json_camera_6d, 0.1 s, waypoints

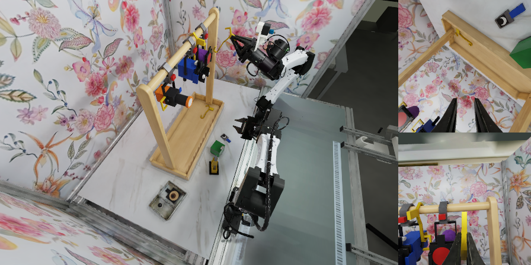R 143 -381 693, -80 -58 -14, 41 -72 56, 8. L 180 -41 823, -53 -28 80, -28 95 14, 26. Camera 883, -1 -56 -83
{"right": {"position": [0.143, -0.381, 0.693], "rotation": [0.427, -0.391, -0.815, 0.414, -0.717, 0.561], "gripper": 0.008}, "left": {"position": [0.180, -0.041, 0.823], "rotation": [0.803, 0.148, 0.577, -0.278, 0.950, 0.143], "gripper": 0.026}}

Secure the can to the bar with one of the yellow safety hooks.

{"right": {"position": [0.121, -0.378, 0.692], "rotation": [0.412, -0.386, -0.825, 0.394, -0.741, 0.543], "gripper": 0.000}, "left": {"position": [0.180, -0.041, 0.823], "rotation": [0.808, 0.158, 0.568, -0.285, 0.948, 0.142], "gripper": 0.026}}
